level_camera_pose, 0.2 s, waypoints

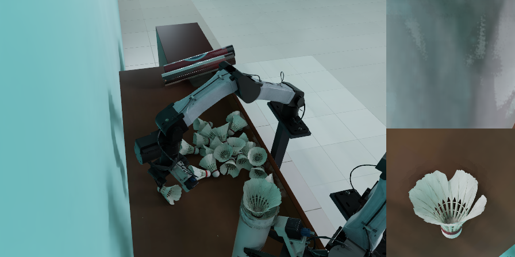R -82 773 595, -8 100 0, -67 -5 -74, 74. L 138 625 314, -88 8 48, 48 -1 88, 66. Camera 875, 0 68 74, 100 0 0
R480693399492600500433495426074 L534656329412508548548499588066

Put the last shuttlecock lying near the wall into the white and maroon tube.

R481708399497600504438501422074 L534656329412508548548499588059
